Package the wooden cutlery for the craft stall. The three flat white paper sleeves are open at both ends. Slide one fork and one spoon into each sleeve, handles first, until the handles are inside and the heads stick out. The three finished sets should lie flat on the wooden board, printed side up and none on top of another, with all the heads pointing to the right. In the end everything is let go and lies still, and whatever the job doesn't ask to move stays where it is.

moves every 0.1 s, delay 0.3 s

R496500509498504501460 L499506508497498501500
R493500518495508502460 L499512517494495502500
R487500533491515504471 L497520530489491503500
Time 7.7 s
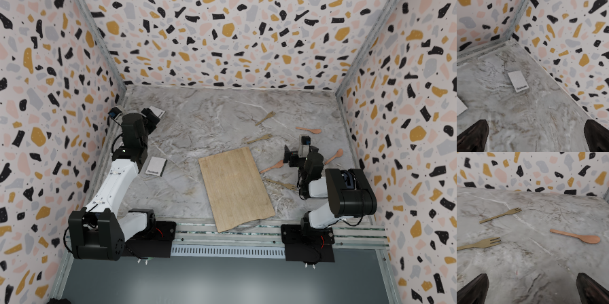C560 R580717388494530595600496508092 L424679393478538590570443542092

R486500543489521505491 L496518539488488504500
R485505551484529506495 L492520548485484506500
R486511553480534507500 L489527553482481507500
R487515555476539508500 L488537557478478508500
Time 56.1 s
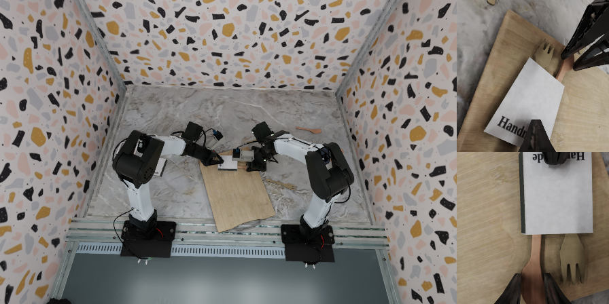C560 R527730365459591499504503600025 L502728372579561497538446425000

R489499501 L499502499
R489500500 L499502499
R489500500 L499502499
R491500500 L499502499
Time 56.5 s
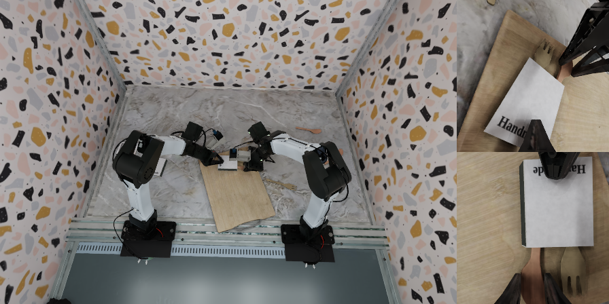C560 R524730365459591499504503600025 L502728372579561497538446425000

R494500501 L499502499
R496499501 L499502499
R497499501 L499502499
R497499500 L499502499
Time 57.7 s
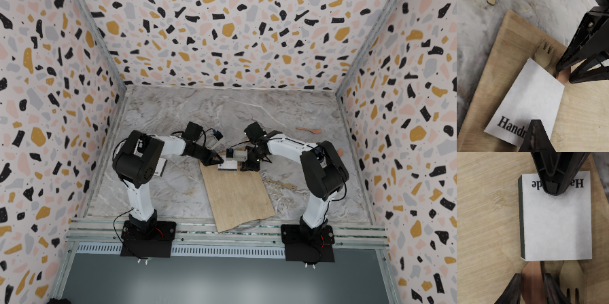C560 R521730366459591500504502600025 L502728372579561497538446425000

L499502499
R500499499 L499502499
R501495499 L495494499
R501491499 L492485499
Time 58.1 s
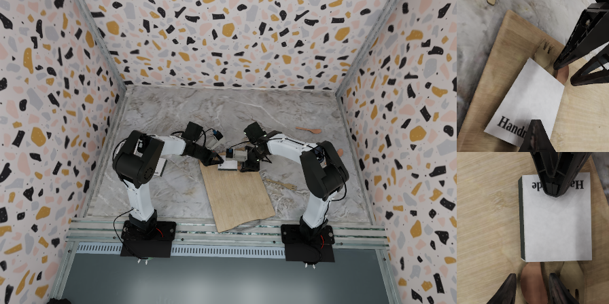C560 R521730366459591500504502600034 L502728372579561497538446425000

R502482499 L483474499499497503500
R502472499 L475462499499495506500
R513463495501502500500 L462458497500491510500
R525457490501503500500 L455454496501488512500
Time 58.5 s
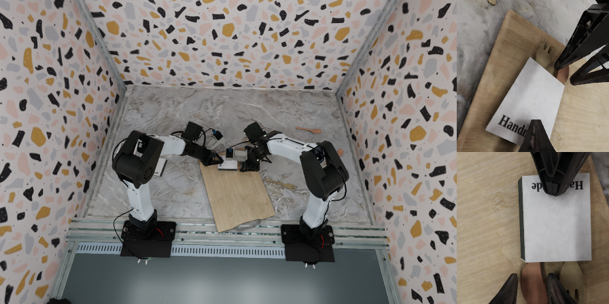C560 R521730366459591500504502600032 L500728372578562497540446426000

R547464483501506500512 L444461495501485515540
R565477477500509499512 L435471492500483517540
R580495469498510498507 L429483489498481519540
R584504463497509498500 L427490486497481520540
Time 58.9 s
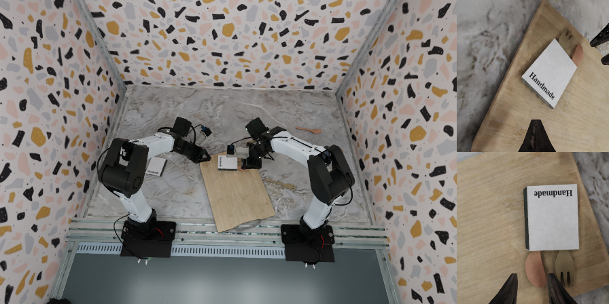C560 R523720365458591502506500600035 L485722373567574507559453434007

R578509465498507499500 L427494485496481521540
R571512466499505500500 L428495486497481521526
R558517469499502501500 L434498488498483520510
R548520471499500501500 L439500490499484519500
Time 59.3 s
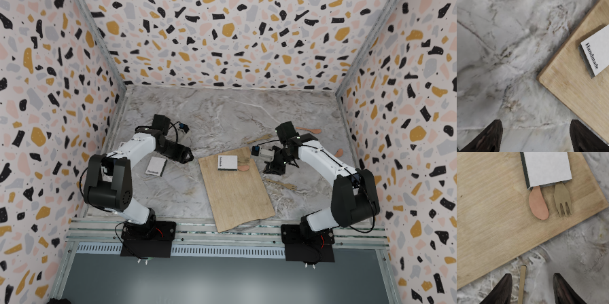C560 R548717358460591509522500598043 L460719373544588519583469453074

R533520476499497502500 L449501493501487516500
R523518480500495502500 L457501496502489514500
R510511486501494502500 L469499500504494508500
R502506490501494502500 L477497506506498504500
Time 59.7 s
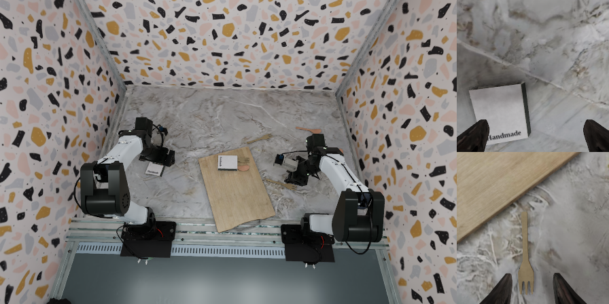C560 R568722351462592513533500594043 L436723370516597521596490474091

R498502494501495502500 L489494510507501500500
R498501494500497502500 L500492511507504498500
R498501493500498502500 L507491510506505496500
R498501493499498502500 L509491509506504496500
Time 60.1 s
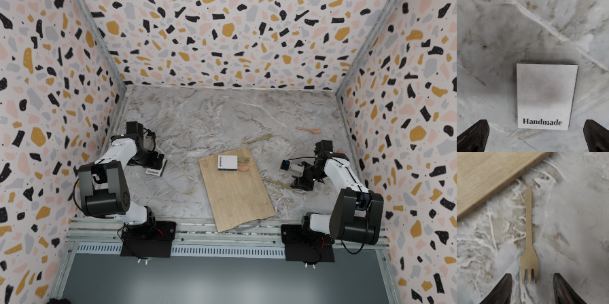C560 R573726348462592512530500595043 L423727367501598519599501485091

R498501494 L510491508506503495500
R499499496 L510491508506503495500
R500499496 L510491508505503495500
R500500496 L508491506505502496500
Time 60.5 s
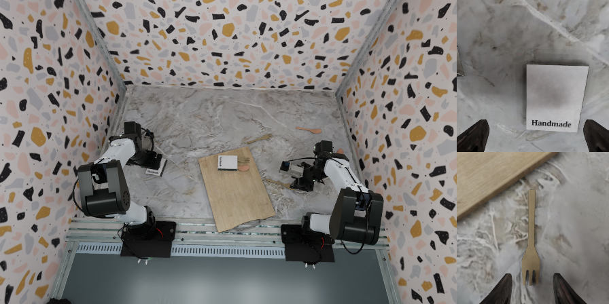C560 R573726347461591511529500596043 L422727368500598520599503484091

R500500497 L506492505504501497500
R500500498 L503493504503501499500
L501497503
L500499502
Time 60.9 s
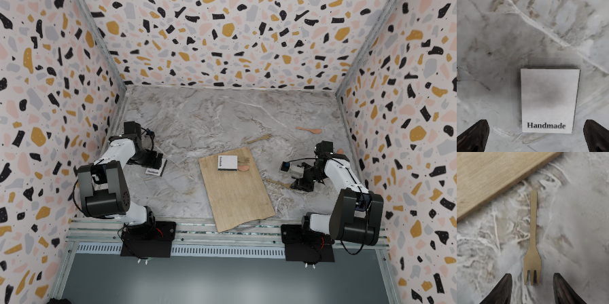C560 R572726346460591511528500596043 L424726369504597523598500482091

hold
L499499502
hold
L499499502
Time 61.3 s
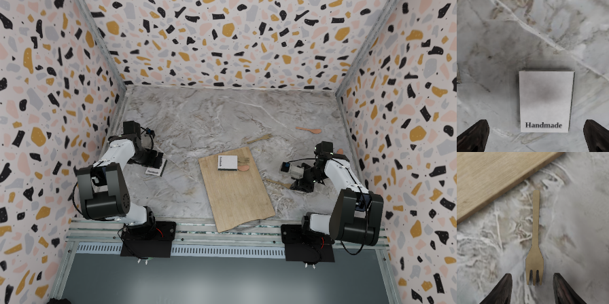C560 R572726346460591510528501596043 L424725369505597524598499482091

hold
hold
hold
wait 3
R499507502501501500506 L507506500
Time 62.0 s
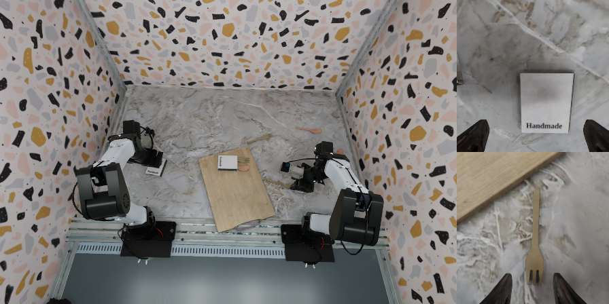C560 R572726346460591510528501596044 L424724370505597525598500482091

R497513503501502500506 L514510501
R496520503 L514519500
R497523504500503500500 L508528498
R497520505 L502529494498496499500
R497516505 L500525495499497499500
R498511505 L499516498
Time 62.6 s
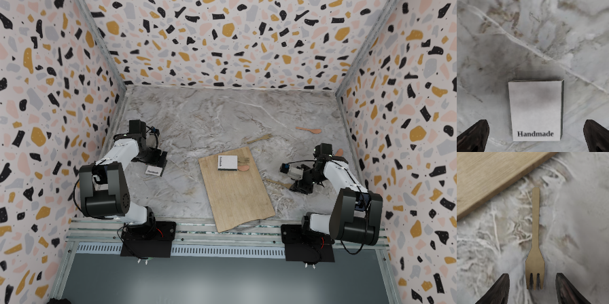C560 R572728346460591511529501596049 L428725372505596526598501479091

R498509504 L499512498
R498507502 L500511496
R498506501 L500511494
R498505499 L500511492498498499500
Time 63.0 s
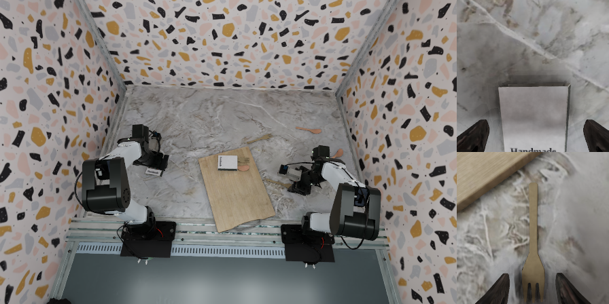C560 R572733347460591512530500595049 L428732371505597525598500480091

R498505499 L500511492497498499500
R498505498 L500510492497498499500
R498504499 L500509492497498499500
R499502500 L500508492498498499500
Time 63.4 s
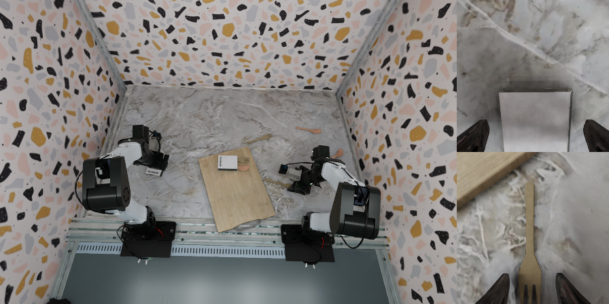C560 R572733347460591513530499595049 L428733372505596527598501480091

L500507492498498500500
L500507492498498499500
L500506492498498500500
L500503495
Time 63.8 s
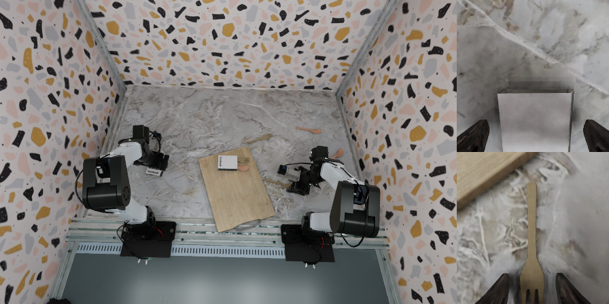C560 R571734347460591512531501595049 L428733372505596526598501480091

L500501498
hold
hold
hold
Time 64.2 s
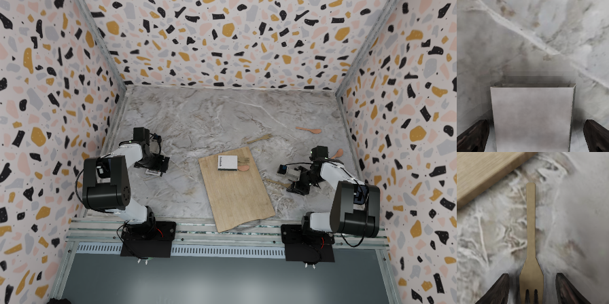C560 R571734347460591512531500595049 L428735370505597524598500481091

R500501499 L500499500500500500473
R500502499 L500500500500500500473
R500502499500500500460 L500500500500500500485
R501502500500500500460 L500499500500500500493
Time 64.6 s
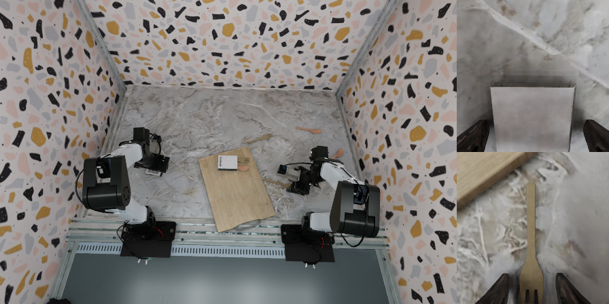C560 R571734347460591512531501595049 L428735370505597524598500482085

R501501500500500500478 L500500500500500500493
R501501500500500500486 L500500500500500500493
R501501500500500500486
R501501500500500500486
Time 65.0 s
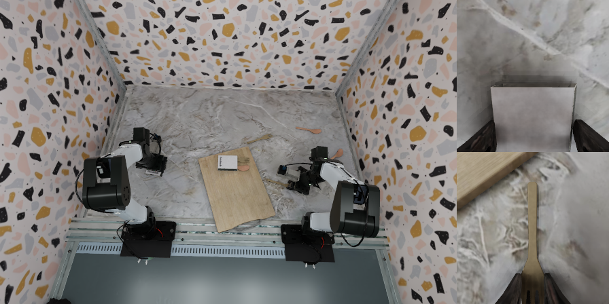C560 R571735347460591512531501595024 L428735370505597524598500482072

L502490499
L504480498
R500492500 L514468495500507500490
R500484501 L523458496501514500490
R501470501500496500490 L542457492501523500490
R502457503501491500490 L556462485499530499504
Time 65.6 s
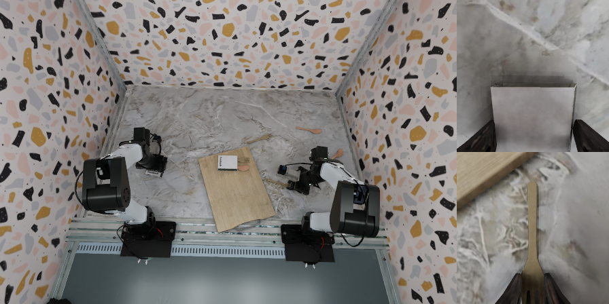C560 R571735347460591512531501595024 L429733369504597523598500481072

R507449510502483500490 L570472478497536499500
R511449511500476500490 L575479476496539499490
R498477505497474501490 L579484477497540500490
R481504495496474501490 L579487480498540499490
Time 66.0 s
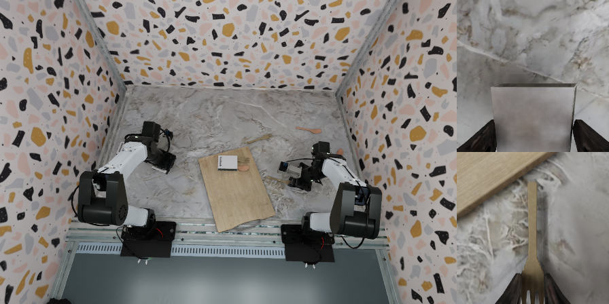C560 R572727349460591511526500596024 L443721367509596525591502459072

R470521486495481501490 L580492482498539499504
R467521489498489501490 L580496483498539499500
R476514498501496501490 L581497483498539499490
R481509503 L582498483499540499490
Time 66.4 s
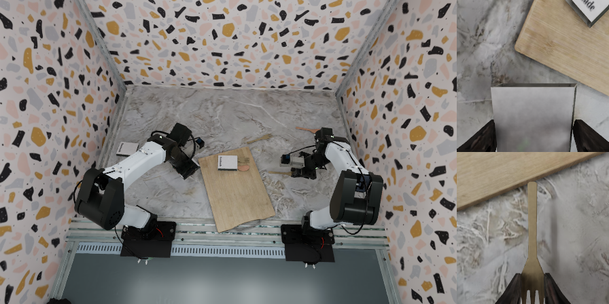C560 R571721353459591501505501600024 L469717359518597517565501424072

R487504506 L577501485499538499504
R490503504 L571505485499536499500
R493501502 L548518489499527499490
R495500501 L529529492498519499490
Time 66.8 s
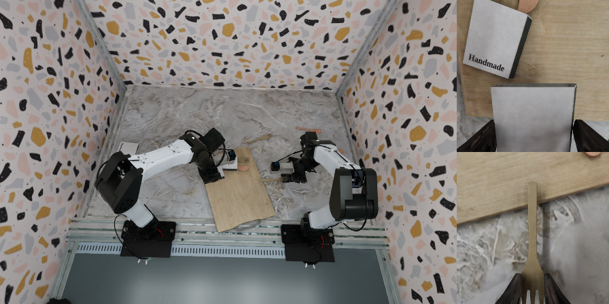C560 R564727351459591497496502600024 L495717353523597508528501404072

R496499500 L512531496498511499490
R497498499 L506529499499507498504
R497498498 L504522499499504498500
R497498498 L505515499499503498490
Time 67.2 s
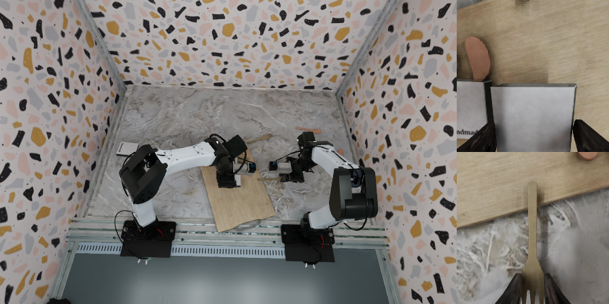C560 R562728352459591498497501600024 L510723349523597501502501400072

R497498498 L506509500499503498490
R497498498 L504506499498503498504
R498498499 L502506498498502499500
R499498499 L501506497497502499490
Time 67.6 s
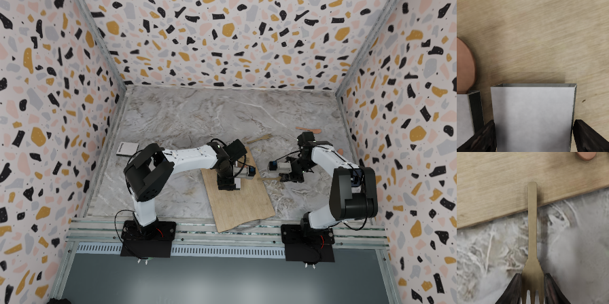C560 R562728352459591498497501600024 L510729349524597501500501400072

L501506496497502500490
L500506496497502500504
L500505497
L500503498498501500490
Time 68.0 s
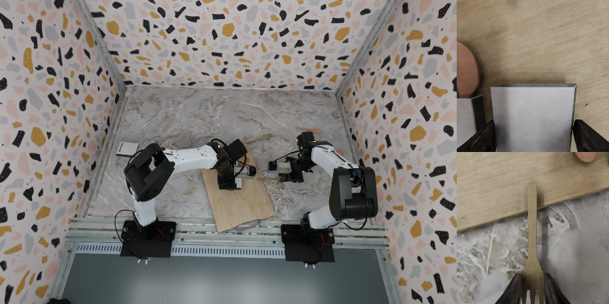C560 R561728352458591498498501600024 L511729349525597501499502400072

hold
L500500500500500500504
hold
L500500501500500500490
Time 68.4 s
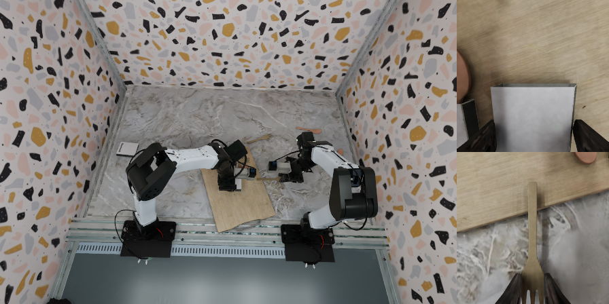C560 R561728352458591498498501600024 L511730348525597499497500400072

hold
L500499500500500500514
L500499501500500500515
L500497501500500500511
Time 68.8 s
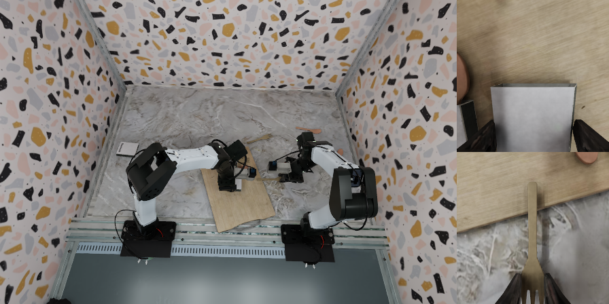C560 R561728352458591497498502600024 L511730348525597498497499400072

L500495501
L500490501
L500484501
L501475501499497497500
